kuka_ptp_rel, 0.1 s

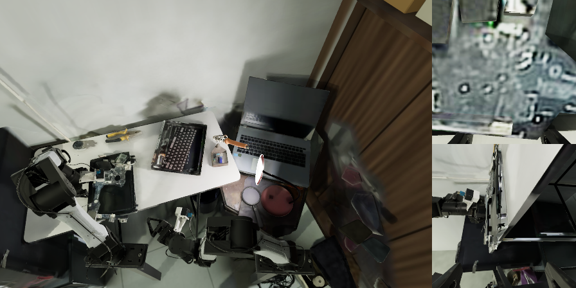R joints 88 131 49 69 33 88, 109 182 34, 58 80 -19, 2 -24 -97, 88. L joints 41 109 69 -53 6 115, 252 505 14, 3 -11 -99, -96 -27 0, 68. Camera -143 -48 948, 57 1 -82, 3 -100 1

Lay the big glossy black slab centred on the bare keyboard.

R: GRIP(88.6)
L: PTP_REL {A1 0.04, A2 0.01, A3 0.08, A4 -0.02, A5 0.02, A6 0.07}
